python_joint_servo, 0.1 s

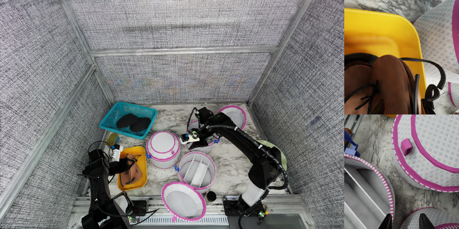R joints 32 101 93 -68 -34 -75, 271 -32 192, -12 56 -82, 94 32 8, 28. L joints 34 58 36 -56 41 20, 204 307 109, 49 -47 -73, 0 -84 54, 39. Camera -104 47 903, 64 2 -77, 0 -100 -2
right.servo_j([0.554, 1.767, 1.627, -1.191, -0.588, -1.310])
right.gripper.move(0.028)
left.servo_j([0.585, 1.012, 0.628, -0.978, 0.720, 0.355])
left.gripper.move(0.039)

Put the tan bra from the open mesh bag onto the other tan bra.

right.servo_j([0.558, 1.767, 1.633, -1.183, -0.581, -1.285])
left.servo_j([0.748, 1.040, 0.796, -1.324, 0.765, 0.663])
left.gripper.move(0.041)
